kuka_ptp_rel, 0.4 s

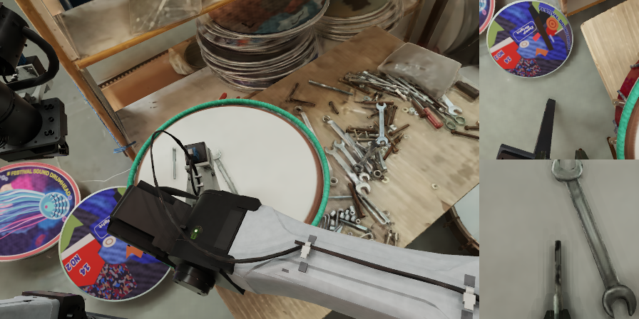R joints 75 109 93 -54 34 51, 199 87 164, 61 15 -78, 29 -96 5, 5. L joints 2 75 87 -89 -4 -17, 234 332 251, 22 9 -97, 33 -94 -1, 20. Camera -8 -26 655, 53 15 -84, 15 -98 -8

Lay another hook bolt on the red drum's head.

R: PTP_REL {A1 -0.03, A2 4.02, A3 4.70, A4 -1.80, A5 -0.46, A6 1.22}
R: GRIP(0.0)
